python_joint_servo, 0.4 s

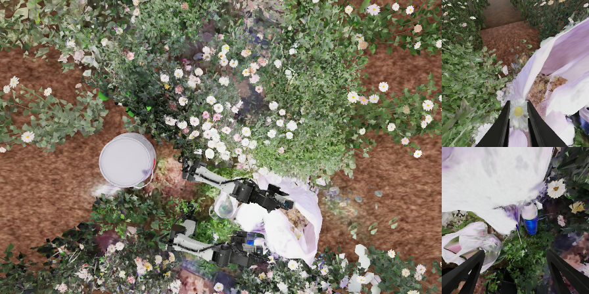R joints -12 79 102 -86 -5 -10, 276 -204 318, 45 0 -89, -1 -100 0, 94. L joints -22 99 120 -54 -11 -1, 448 18 397, 83 -12 -54, -20 -97 -10, 24. Camera 126 266 2015, 2 -2 -100, 100 0 2
right.servo_j([-0.215, 1.375, 1.772, -1.510, -0.095, -0.183])
right.gripper.move(0.094)
left.servo_j([-0.379, 1.729, 2.090, -0.947, -0.193, -0.014])
left.gripper.move(0.024)

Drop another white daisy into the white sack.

left.servo_j([-0.443, 2.080, 2.374, -0.788, 0.052, 0.038])
left.gripper.move(0.022)
